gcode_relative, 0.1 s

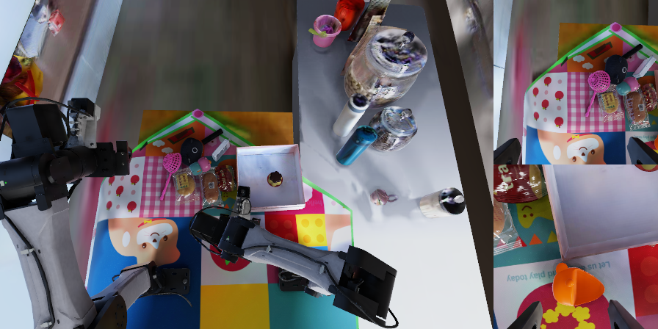R 150 -20 73, 34 -6 -94, -16 -99 1, 59. L 276 266 310, 50 -2 -87, -1 -100 2, 92. Camera 43 -26 889, 33 -2 -94, -2 -100 1

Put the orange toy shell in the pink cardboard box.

T1 G91 G1 X-0.3 Y-0.3 Z-0.1 A-0.1 B0.0 C-0.1 S58.7
